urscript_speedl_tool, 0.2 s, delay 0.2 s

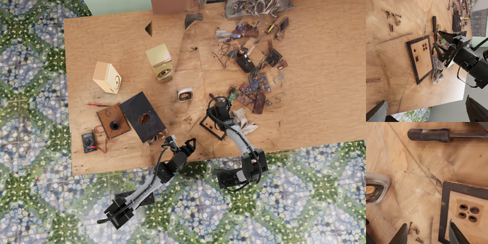R 171 1229 299, -27 84 47, 70 51 -50, 44. L 39 1128 100, 49 55 68, 47 -82 33, 87. Camera 1307, 0 98 19, 100 0 0

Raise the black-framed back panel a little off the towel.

speedl(in_tool([0.007, 0.000, 0.006, 0.00, 0.01, 0.03]), a=5) # right
rq_move(144) # right
speedl(in_tool([-0.138, -0.009, 0.215, -0.10, -0.02, -0.16]), a=5) # left
rq_move(86) # left
